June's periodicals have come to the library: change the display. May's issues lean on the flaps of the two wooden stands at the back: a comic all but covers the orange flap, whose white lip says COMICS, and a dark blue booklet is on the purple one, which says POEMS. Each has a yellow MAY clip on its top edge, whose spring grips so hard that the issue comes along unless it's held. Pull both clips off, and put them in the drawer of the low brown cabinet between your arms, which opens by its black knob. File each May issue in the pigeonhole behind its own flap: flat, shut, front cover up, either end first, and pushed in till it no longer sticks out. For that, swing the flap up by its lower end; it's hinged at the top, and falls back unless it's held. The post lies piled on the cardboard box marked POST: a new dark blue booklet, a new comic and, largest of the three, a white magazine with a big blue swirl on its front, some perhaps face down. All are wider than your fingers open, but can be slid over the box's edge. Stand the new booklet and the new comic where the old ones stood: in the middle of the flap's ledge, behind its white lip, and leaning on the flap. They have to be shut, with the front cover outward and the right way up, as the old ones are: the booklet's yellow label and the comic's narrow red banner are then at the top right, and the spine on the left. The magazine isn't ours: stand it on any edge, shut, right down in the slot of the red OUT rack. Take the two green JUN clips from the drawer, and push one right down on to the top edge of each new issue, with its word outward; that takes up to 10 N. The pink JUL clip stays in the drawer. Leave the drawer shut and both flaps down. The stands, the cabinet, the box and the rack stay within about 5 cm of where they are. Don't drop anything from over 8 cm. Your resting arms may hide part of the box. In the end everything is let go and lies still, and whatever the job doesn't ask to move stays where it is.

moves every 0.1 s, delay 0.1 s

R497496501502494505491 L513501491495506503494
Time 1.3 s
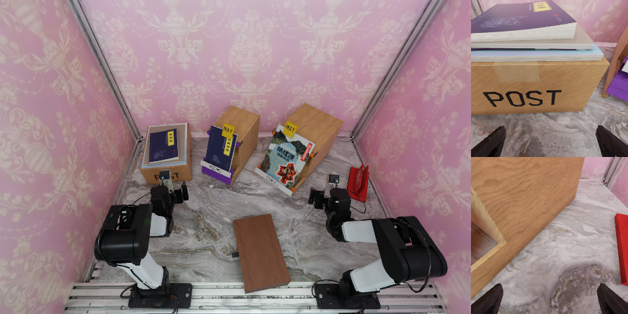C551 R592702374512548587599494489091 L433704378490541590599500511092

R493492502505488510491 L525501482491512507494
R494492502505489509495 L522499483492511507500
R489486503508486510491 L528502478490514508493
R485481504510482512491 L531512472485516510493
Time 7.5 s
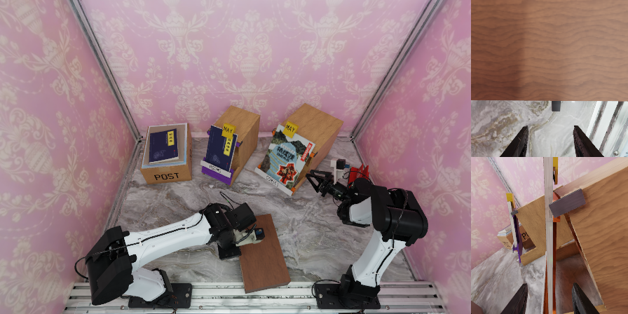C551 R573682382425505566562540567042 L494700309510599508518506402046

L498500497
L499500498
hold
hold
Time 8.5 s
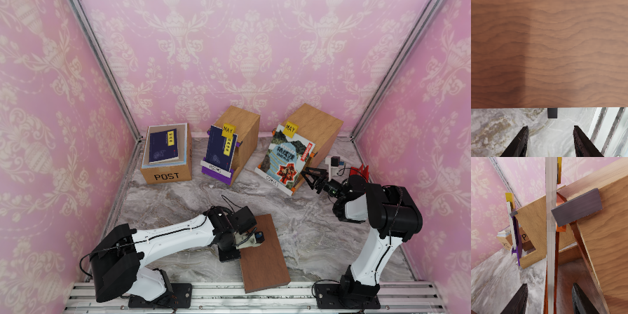C551 R566682387424504565561539569041 L493708307507600505517503402046

R486505514499503500500 L508527501
R491506510498503499500 L508519502502499497500
R492506509 L505516501
R495504506 L503511501501499499460
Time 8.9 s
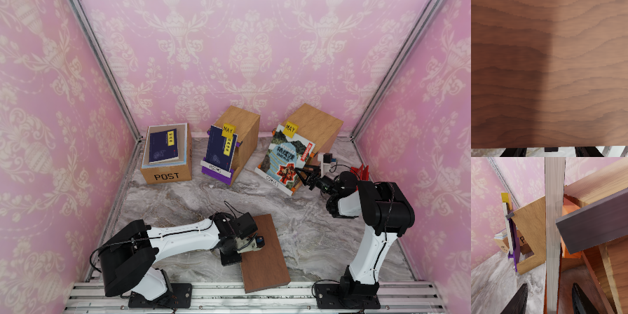C551 R563683390425504566562539568041 L495714307508600505517504402046

R497504503 L501508501500499499460
R498505501 L500506500500499500475
R498505500 L500505500501499499489
R498505500 L500505500501499499489
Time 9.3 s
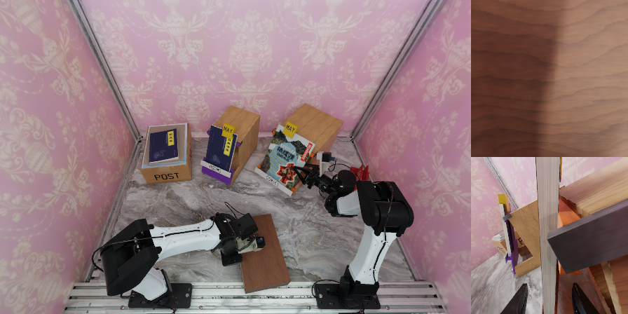C551 R562683391426504567563539567041 L496715307508600505517504402012

R498505499 L500505500501499499489
R498504499499499499460 L485506497500499500490
R498504499499499499460 L470506494500499502490
R498504499499499499483 L465507492
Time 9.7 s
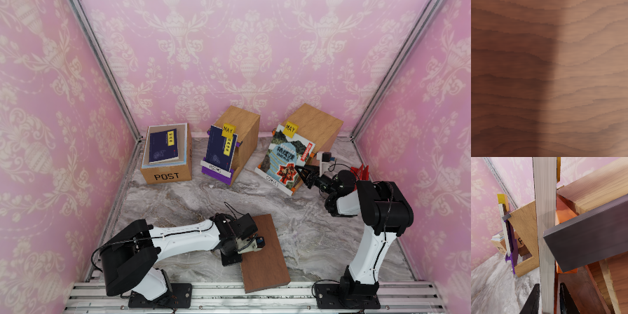C551 R562683391426504567563539567006 L494715307509599506518504402012

R499505500499500499494 L457507488498500504490
R499505500499500499494 L453508487497500505490
R499504500499500499494 L455508487497500506490
R499504499 L452508486497500507490
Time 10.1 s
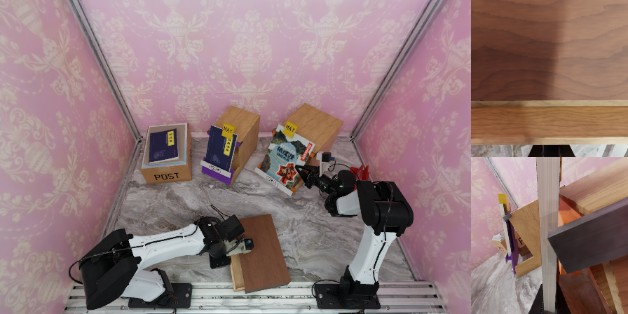C551 R562683391426504567563539567006 L484715305510599506518504402012

R499504500 L449508485497500508490
R498504500 L450508485496500508490
R499504500 L450509485496500509490
R499504500 L453509485496500509490
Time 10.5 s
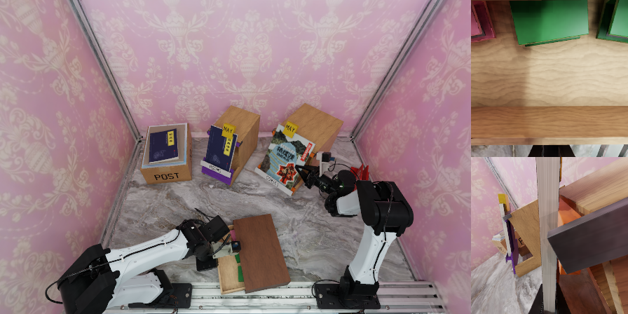C551 R562683391426504567563539567006 L474715303510599506518504402012

R499504500 L454509484496500509490
R499504500 L458509484496500509490
R499504500 L465509486496500510490
R498504499 L472509487496500510490
